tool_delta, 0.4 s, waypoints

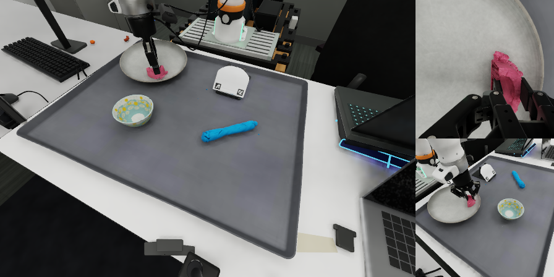R -181 364 551, 9 99 -12, 25 -14 -96, 26. Camera 416, 2 83 56, 100 -2 0

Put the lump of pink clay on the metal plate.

R500500500500500500519
